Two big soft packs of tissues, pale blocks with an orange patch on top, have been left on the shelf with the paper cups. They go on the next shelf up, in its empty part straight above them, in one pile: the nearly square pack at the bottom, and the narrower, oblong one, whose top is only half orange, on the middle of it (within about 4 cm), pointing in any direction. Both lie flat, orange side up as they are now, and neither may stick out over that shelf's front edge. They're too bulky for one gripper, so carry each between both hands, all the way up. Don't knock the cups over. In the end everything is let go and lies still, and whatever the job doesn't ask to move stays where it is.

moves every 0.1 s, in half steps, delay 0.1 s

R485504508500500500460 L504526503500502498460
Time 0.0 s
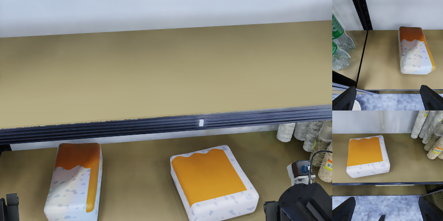C538 R563662373490555583599500512092 L407663373491554583599501510092

R471506518502502500460 L509554505500504498460
R451512534502502498462 L515570512501506496462
R442520545501504492480 L518568518503506494479
R439524548500504488491 L515564520503504494491
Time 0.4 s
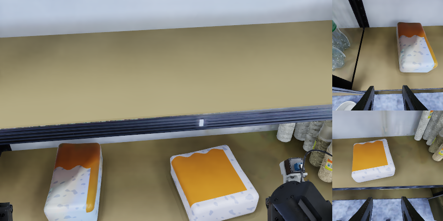C538 R557663377488552584599504512038 L408671375494554584600500507037

R448526556501504490500 L517556524501502492500
R456524561503504490500 L516546530501502492500
R456534557498494484500 L516538534501500490500
R444544559494484483500 L519536541499500490500
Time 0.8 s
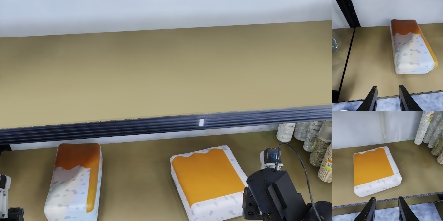C538 R548664387494548588600506504034 L412679380500552586600499500033

R455544567498488488500 L526536548497500490500
R466540560497488490500 L525534544497498490500
R472542561499484492500 L530530546497494490500
R475540565501482494500 L536526551499492492500
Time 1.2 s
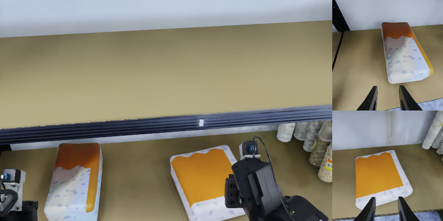C538 R542668399493545589600504506034 L418682388507549587600496494033

R480542560499482494500 L536524549497490492500
R482542556499480494500 L537526543497486494500
R486540557501478496500 L541522544499486494500
R490538557502478498500 L546520546501486496500
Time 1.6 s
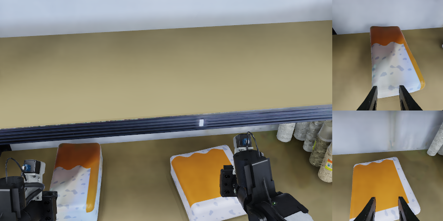C538 R541672411490541591600503509034 L428684398512547587599493490033

R487534535498480498500 L522518529498484498500
R492532531498478498500 L527514526500484498500
R499524538504478501500 L540500534506484499500
R506530547504478501500 L557500540506486499500
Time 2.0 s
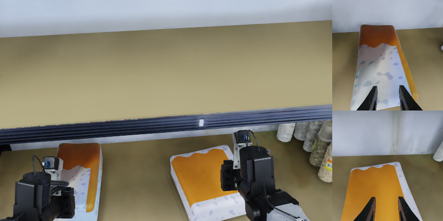C538 R542675419485538591599504515034 L437689403511549587599492491033

R496532528498480500500 L534494533504484499500
R497530522500478500500 L535480537510484497500
R504520529506478501500 L549476541515484496500
R511522536506478503500 L567482543512486498500
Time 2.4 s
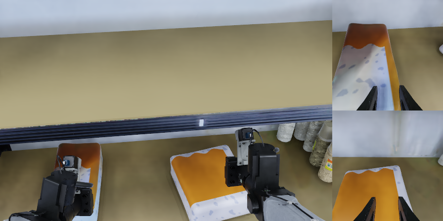C538 R544679426480536591598504520034 L446691407509549587600493493033

R501526520500480502500 L544484532510486497500
R502522518502478502500 L542482530512484498500
R509514525508478501500 L554482531514484498500
R516522530508478503500 L572486536514486498500
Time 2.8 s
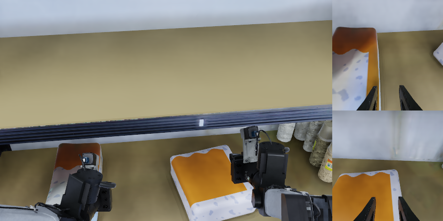C538 R548682431473533591596506526034 L456692411507546588600494495033

R506514519506480501500 L547486528510486497500
R506508519508480501500 L547488526512484498500
R514500528512478502500 L559486528515484496500
R524508533512478504500 L577492528514486498500
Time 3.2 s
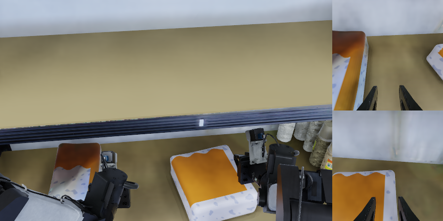C538 R552686435467530590594507532034 L467693415504543590600495497033

R512498528510480501500 L550490521512486498500
R511496526512478502500 L550490521512486498500
R516494528516480500500 L554490521514486498500
R522500529514482502500 L562494520515488496500
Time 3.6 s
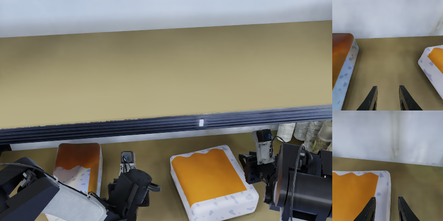C538 R556689439461526588592507538034 L478694418501539592600497500033

R515502522510482501500 L550496517512488498500
R508494517510484501500 L531492512510488497500
R506492515510486499500 L527490512510490497500
R508494513510488499500 L525490509508492497500
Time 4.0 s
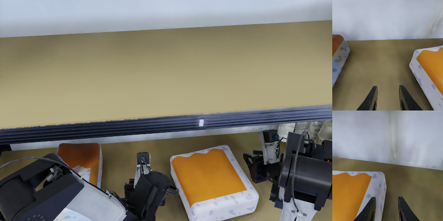C538 R559691442456522587590508543034 L486695420499535593600497502033

R510494513510488499500 L527492510508492497500
R510494513508490499500 L525494507508494497500
R508494513508490499500 L523496507506494497500
R508494513508492497500 L519496507506494497500
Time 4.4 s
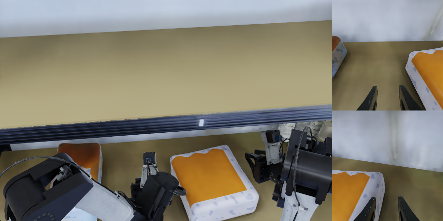C538 R561691443453520586588508546034 L490696421498533594600497504033

R509496511508492499500 L521494507506494497500
R511496511508492499500 L522494505506494497500
R509494511506494499500 L518494504506494497500
R505494509504494499500 L512494504504494499500
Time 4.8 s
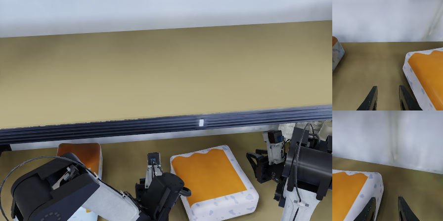C538 R562692443451518585587508548034 L492696422497532595600497504033

R503492508504496497500 L506494503504496499500
R503492506504496497500 L506494503
R503492506504496499500 L506496503
R503492506 L504496503
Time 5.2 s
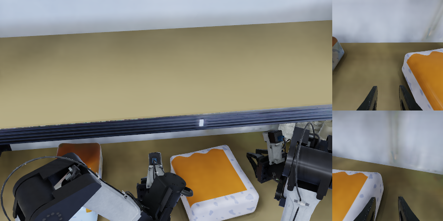C538 R562692444450518585587507549034 L493696422496531595600497505033

R503496506 L504496503
L504496501
L504496501
hold
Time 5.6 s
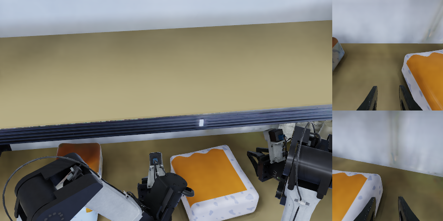C538 R562691444449517584586506551034 L493695422495530595600496506033

hold
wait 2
R504514488 L501510508
R505528476 L502520514
R504558470498502502500 L502542531
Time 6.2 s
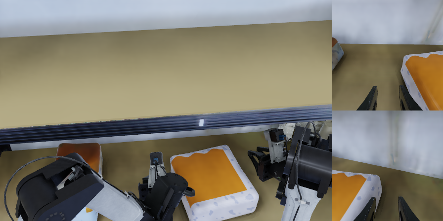C538 R563691445449515585586504551034 L494695423496529595600495506033

R498586466495502505500 L502560545
R486592496491500507500 L499566552
R479584523487498508500 L497566552495502505500
R481550534491500505500 L499544538495504505500
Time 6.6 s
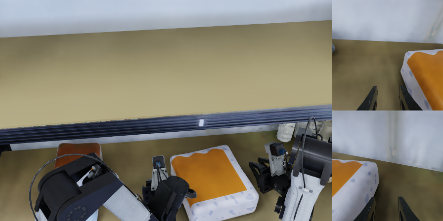C538 R564702443450514585586503550034 L495705429495529596599493508033

R477530553 L502538534495506505500
R476526559496502503500 L502534534497506504500
R479526556494502503500 L500534530497506504500
R480524546492504503500 L497534526495506505500
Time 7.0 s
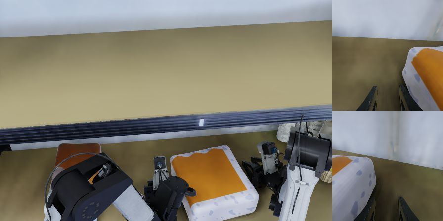C538 R561708451447514584585502553034 L496711434495529596599493507033

R481522540492506503500 L497528522497504506500
R481520534492506503500 L497520522497504504500
R479518519491502505500 L504516519497506504500
R477512507493500505500 L510510515497510504500
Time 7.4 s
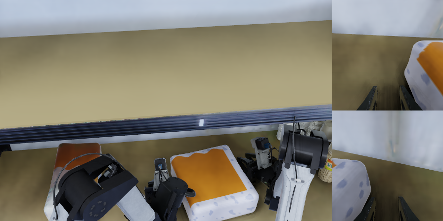C538 R559710457447515583585502553034 L496714436495529596600493507033

R474512501493498505500 L514506514498510502500
R472512498493498505500 L514506514497510504500
R478510497493500505500 L513506512497510504500
R478508497493498505500 L515506510497510504500
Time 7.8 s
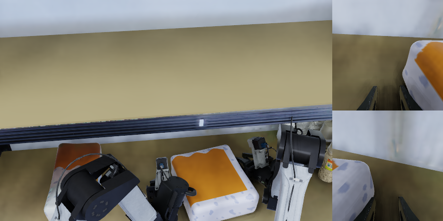C538 R556710458445515582584503555034 L498715438496529596600493506033

R476508495493498505500 L517504510498512502500
R473510494493496507500 L521504509498514502500
R473510492493496505500 L521504509498514502500
R475510493493498505500 L519504507498512502500
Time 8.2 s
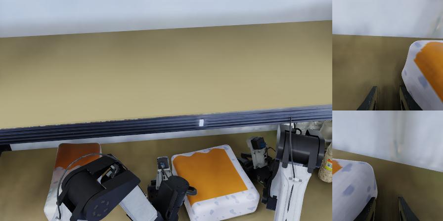C538 R555710458445515582583503555034 L499715438498528596600493505033

R477510493493498505500 L515504506496512501500
R477510493493498505500 L513504506496510501500
R477510493491498505500 L513502506498510502500
R477512493491498505500 L513502506498510502500
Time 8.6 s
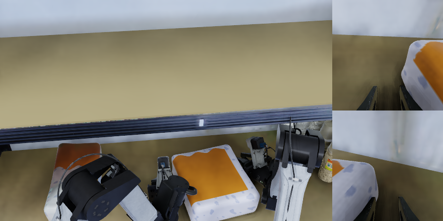C538 R555710458445515582583503555034 L499715439498528596600492504033

R479510493493498505500 L513502506498508502500
R479510491493496505500 L510502503498508502500
R481510489494496503500 L510500501
R481508489496494503500 L510500499
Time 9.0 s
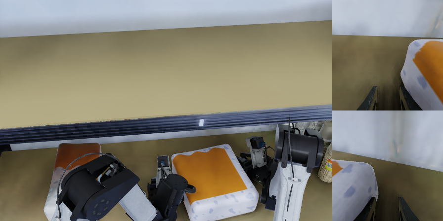C538 R555710458446515583584504554034 L499715440500529596600493502033

R479508489496494503500 L510500497
R460514479491486507500 L529484496501510496500
R440518466487478508500 L549468494503516490500
R429516460489472511500 L563460494504520486500
R417514457489466511500 L576450492506524483500
R423498458490468511500 L571432493509522481500
R429482458493470509500 L568414493511522479500
R427470454493470509500 L570404487509524479500
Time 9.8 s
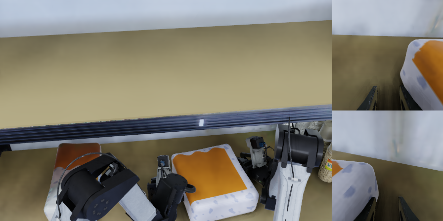C538 R555711458446516583584505554034 L499715440500529596600492502033

R426454452495468509500 L575394480509528479500
R428450450501468510500 L581392470509530477500
R428452446505466509500 L584400463511530477500
R431464444503466510500 L584410459509530477500
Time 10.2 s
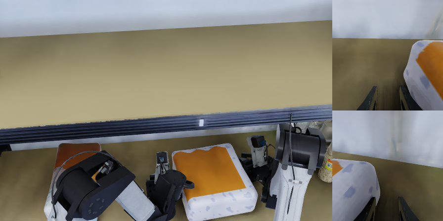C538 R555708456448519584586507551034 L498712440500530595600494502033

R433470445503466510500 L586416457509530475500
R434466449503466510500 L586414457509530475500
R434464449503466510500 L586414457511530475500
R434462449505466509500 L586412457512530473500
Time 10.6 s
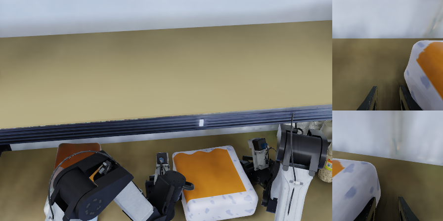C538 R556708453450519584586507550034 L498711438501531595600495500033

R434466453505466509500 L586416461512530473500
R433468459505466509500 L585418465509530475500
R432470463503464510500 L585418469509528475500
R432470465503464510500 L585418469509528475500
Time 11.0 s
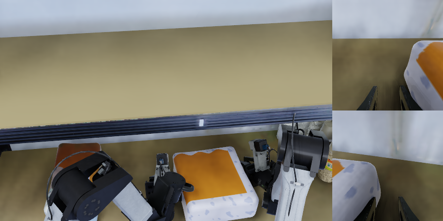C538 R556707451450519585587507549034 L498711437502530595600494499033

R432472465503464510500 L585418469509528475500
R430472465503464510500 L585418469509528475500
R430472465503464510500 L583418469509528475500
R430472465503464510500 L583418469509528475500
R430472465503464510500 L583420469509528475500
R426460448505470509500 L577412454509536475495
R422446431507476509500 L573402437512544473495
R412434418507474509500 L565392424512544473500
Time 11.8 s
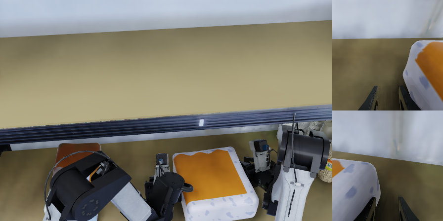C538 R555706449451518585587507549034 L498710435505530595600494497029

R403436413503470510500 L557388419510540473500
R397438410502466512500 L556386415510538473500
R406452429502466512500 L564400430510536473500
R403454427500464512494 L564404430508536473500
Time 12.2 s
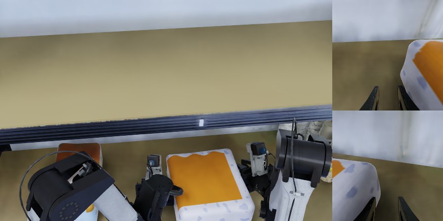C538 R551698439453517586588506547034 L494702427511530595599492491028

R398452418501462510494 L559404423508536473500
R391440409503460510500 L556398415508538473500
R389438407503460510500 L548396412506538471495
R387436406502460512500 L542398413506536473495
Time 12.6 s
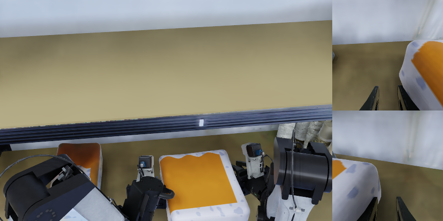C538 R545692431452517586588505548029 L489696420513529595599492489027

R401448422502460512500 L552410428506534471500
R405448427504462513500 L549416432506534471500
R402452420503462510500 L540422427506532473500
R396444414502462512494 L529418419506532473500
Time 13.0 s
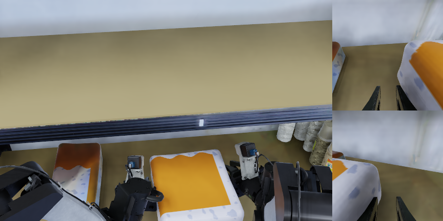C538 R539685424451516586587505549028 L483689413515529595599492487024

R400434416506462513494 L524416423506530473500
R404428419508464513495 L522420424504528472495
R408422419510466513500 L520426424504528472495
R416414420512470516500 L520430426504528472500
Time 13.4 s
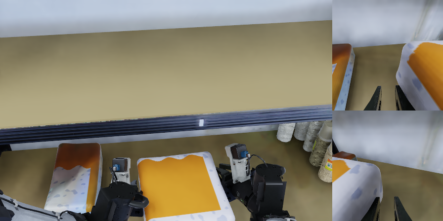C538 R531678415448516584585504552022 L476682404517528594599492485020

R421406423512472518500 L520436426502526472500
R431408439514472518500 L528444441502526470500
R436398433516474518494 L524444439502524470500
R438398421510474517494 L516448427498524471500
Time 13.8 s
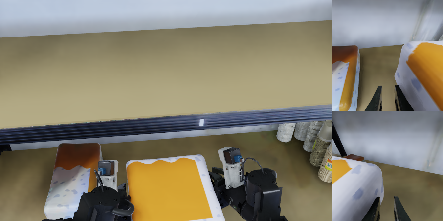C538 R525672407447515584585505553020 L471675396519527594598492482020

R445406430512476518500 L523456436498522471500
R454398435514478520500 L526438443500520466494
R459408430508480519500 L524434443500520468494
R461412432507480521500 L525430447500520470500
